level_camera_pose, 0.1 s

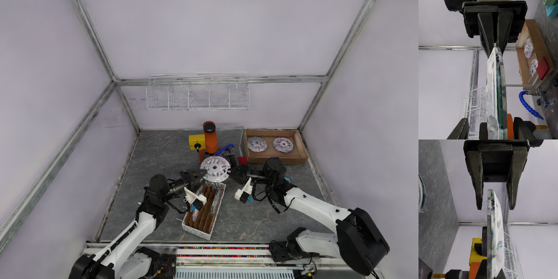R 64 626 366, -99 2 17, -2 -100 1, 6. L -33 616 350, 88 0 47, 0 100 0, 41. Camera 882, -1 75 66, 100 2 0
R516656342401502517498400501006 L492654338588500547500600500041

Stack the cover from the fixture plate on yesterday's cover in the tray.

R516655341401501516499400501000 L492655337588502547499600498042
